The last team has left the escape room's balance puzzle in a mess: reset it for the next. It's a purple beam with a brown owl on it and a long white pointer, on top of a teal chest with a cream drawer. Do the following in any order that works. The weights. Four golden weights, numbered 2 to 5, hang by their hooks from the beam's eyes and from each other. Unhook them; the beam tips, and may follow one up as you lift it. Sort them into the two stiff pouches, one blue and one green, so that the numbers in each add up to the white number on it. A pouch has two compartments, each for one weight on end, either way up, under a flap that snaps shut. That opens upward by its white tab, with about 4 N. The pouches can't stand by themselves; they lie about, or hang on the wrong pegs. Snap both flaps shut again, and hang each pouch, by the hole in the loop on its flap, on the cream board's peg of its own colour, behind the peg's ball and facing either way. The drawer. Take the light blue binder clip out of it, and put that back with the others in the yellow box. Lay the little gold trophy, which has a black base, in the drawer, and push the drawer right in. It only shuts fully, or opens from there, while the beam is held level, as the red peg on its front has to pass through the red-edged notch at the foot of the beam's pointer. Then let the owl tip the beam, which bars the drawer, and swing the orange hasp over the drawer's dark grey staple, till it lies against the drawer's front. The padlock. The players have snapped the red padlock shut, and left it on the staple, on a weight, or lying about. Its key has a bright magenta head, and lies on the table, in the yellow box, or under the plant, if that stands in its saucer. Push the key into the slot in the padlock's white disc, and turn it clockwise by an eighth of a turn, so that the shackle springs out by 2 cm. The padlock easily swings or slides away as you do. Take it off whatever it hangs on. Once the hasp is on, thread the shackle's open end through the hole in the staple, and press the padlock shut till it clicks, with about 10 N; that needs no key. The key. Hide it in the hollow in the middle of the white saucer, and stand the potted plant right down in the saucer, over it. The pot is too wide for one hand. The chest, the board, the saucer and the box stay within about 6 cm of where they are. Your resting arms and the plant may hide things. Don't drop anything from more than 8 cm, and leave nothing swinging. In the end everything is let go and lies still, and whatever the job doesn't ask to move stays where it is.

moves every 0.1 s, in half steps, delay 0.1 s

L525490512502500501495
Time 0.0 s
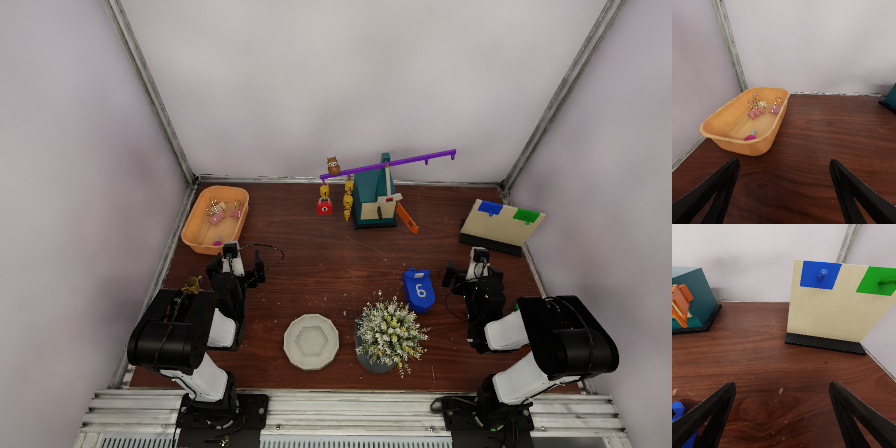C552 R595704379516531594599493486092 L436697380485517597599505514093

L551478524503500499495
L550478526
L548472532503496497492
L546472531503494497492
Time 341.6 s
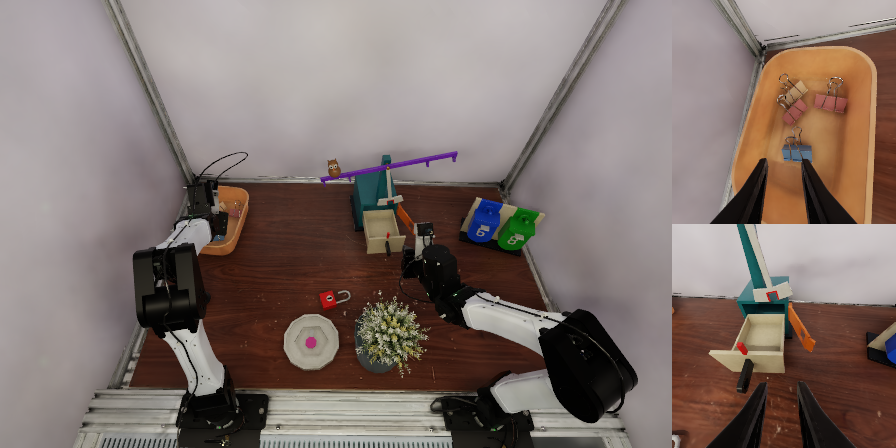C552 R552691383487545588599503513029 L408699411469571563595530512035

L501474507506498502500
L503484503
L502496501
hold
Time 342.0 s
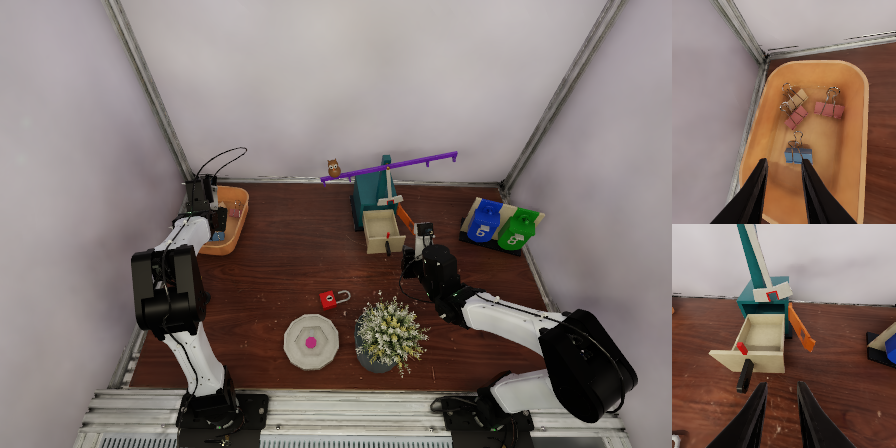C552 R552691383487545588599503513029 L408695412469569565594530513035

hold
hold
L500504500
hold
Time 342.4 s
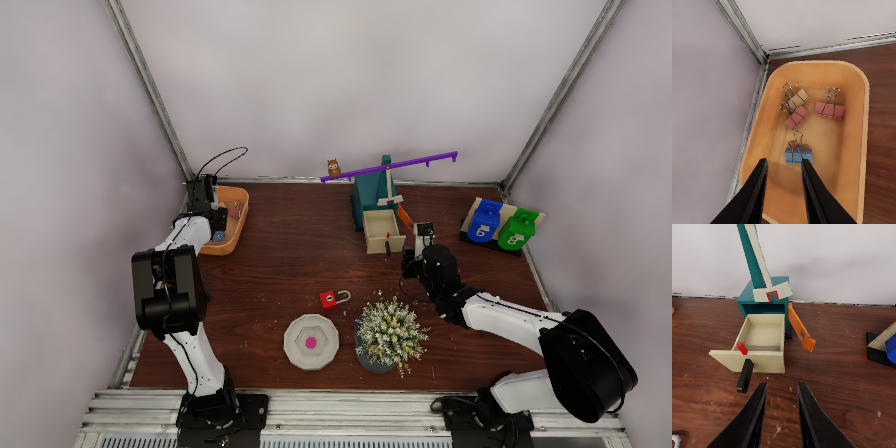C552 R552691383487545588599503513029 L408695412468569565594531514035

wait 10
L503502493488508502500
L504502484477516504500
L506500474467524508500
L507502466459528512500
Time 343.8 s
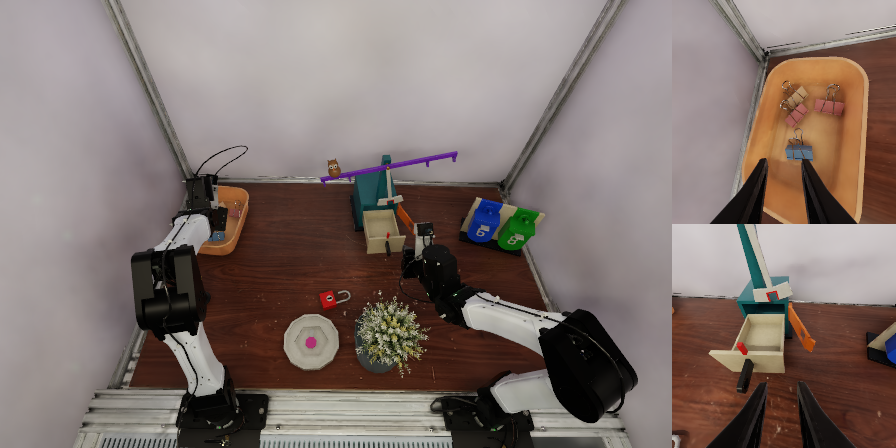C552 R552691383487545588599503513029 L408694411469571562594533510035

L507512451453532516505
L507518440450534519505
L507520434449534520505
L506514431450536523500
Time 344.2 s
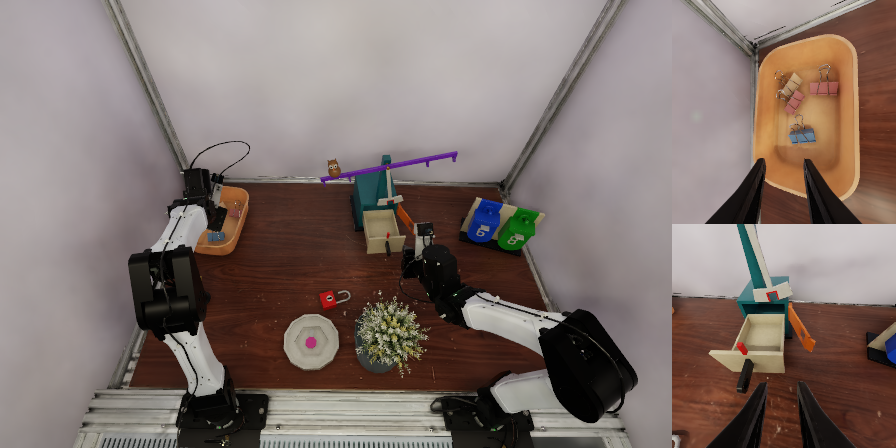C552 R552691383487545588599503513029 L409693406471579553591540491040

L506502431454536525500
L506494431457536528500
L504486431458536529500
L501478432460536529500
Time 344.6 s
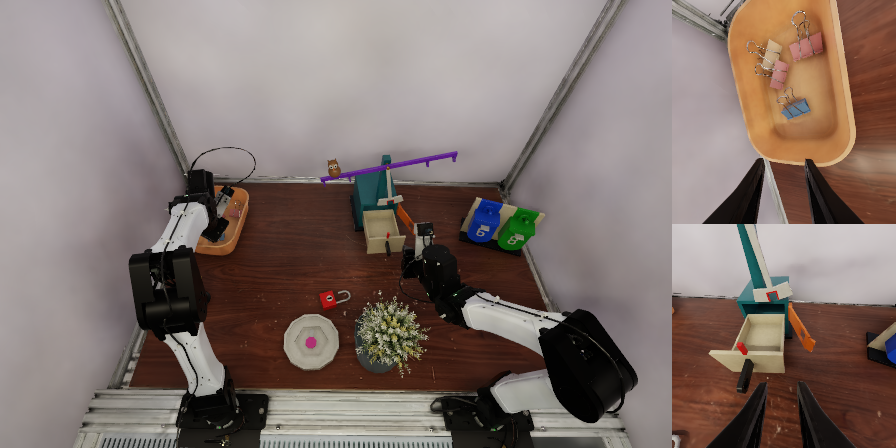C552 R552691383487545588599503513029 L411695397469586540583545467042

L499476433461536528506
L499476433459536527506
L499476433459536527505
L500476431458536529500
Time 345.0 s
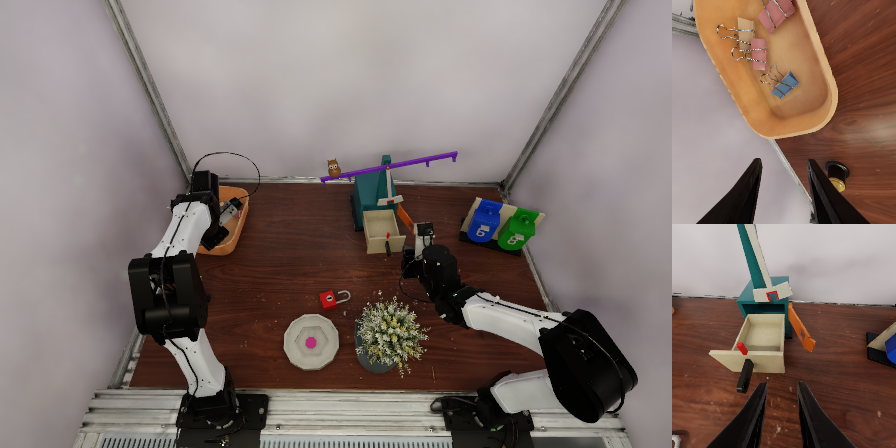C552 R552691383487545588599503513029 L411693389463588530570547446047

L500476429458536529500
L498478428458534529500
L497482426457534528500
L497488421454534529500
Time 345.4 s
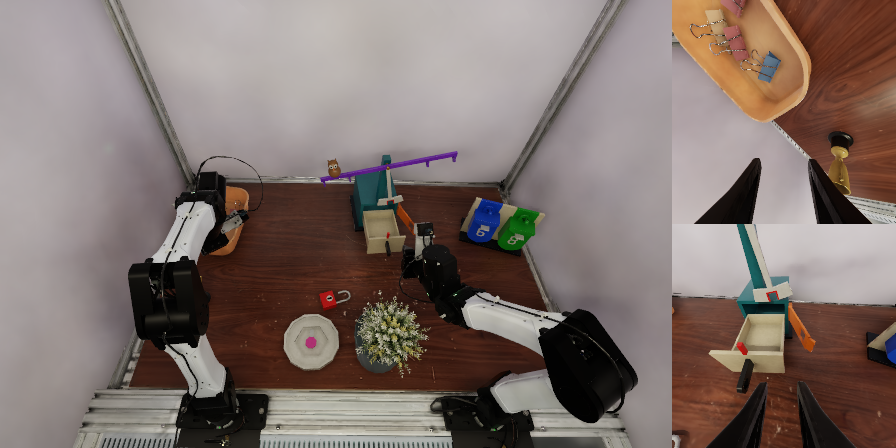C552 R552691383487545588599503513029 L412689381455587522550545426049

L497492417452534528506
L497494417450534528506
L496492419452534528505
L496490419451534530500
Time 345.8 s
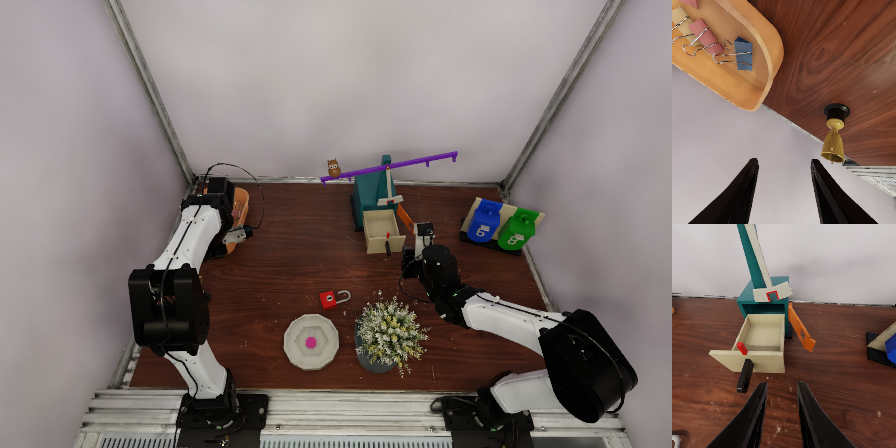C552 R552691383487545588599503513029 L413688373447583515532536412055

L498500418448532527500
L500508420447530524500
L495510436457522517500
L497518447464514509500
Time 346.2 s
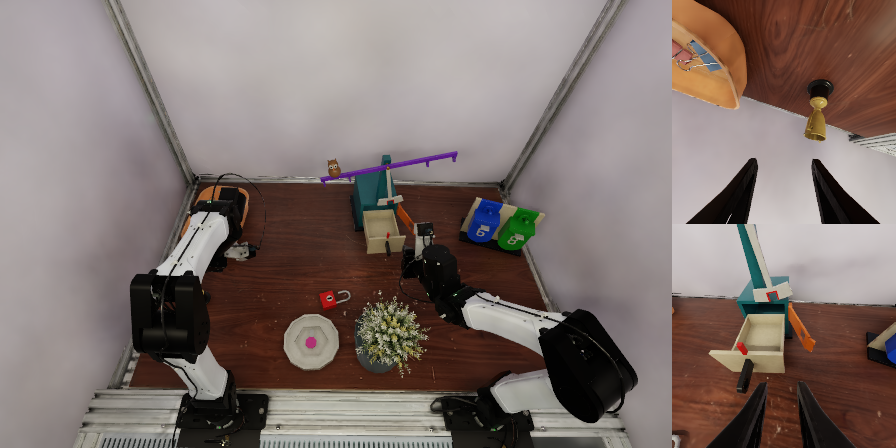C552 R552691383487545588599503513029 L414688366440580509517523404056

L499520459471510503500
L503524460473508502500
L504528463471506502500
L504528463472506500500
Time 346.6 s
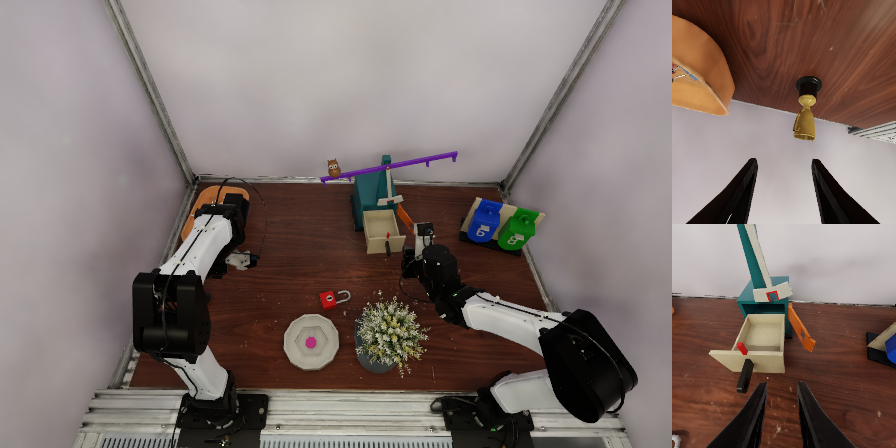C552 R552691383487545588599503513029 L415690363439579505512516402056

L503530465472504500500
L503532465472504500500
L506536464470504499500
L506532464473504498500
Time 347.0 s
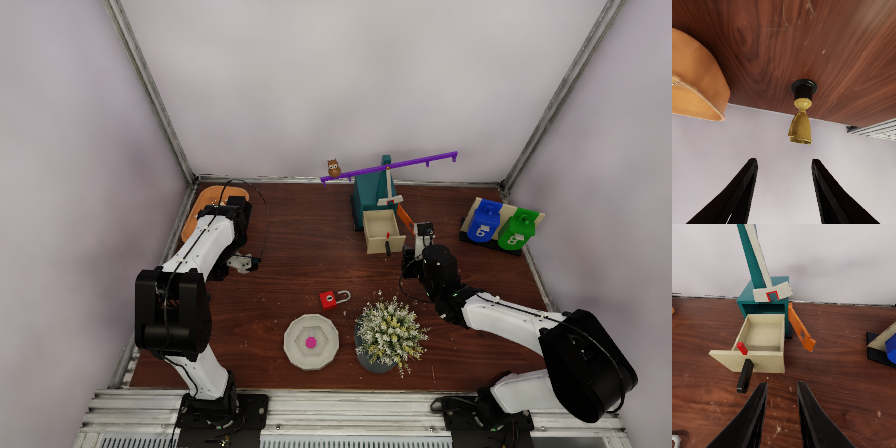C552 R552691383487545588599503513029 L415692363439579504511513401056

L503526465475504499500
L503520467479502498500
L502518468479502498500
L502518468479502498500
